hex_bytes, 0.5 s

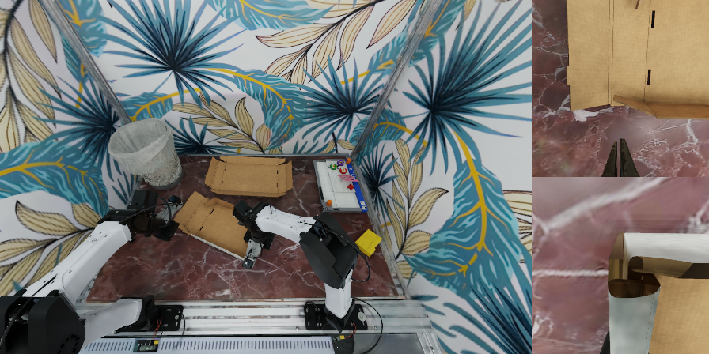R -13 775 272, 2 100 0, -92 2 40, 8. L -337 703 303, 16 94 31, 93 -3 -38, 0. Camera 798, 1 78 62, 100 -1 0

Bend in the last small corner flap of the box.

800800800800800800FFF8377EC9F67F28007F5FFF
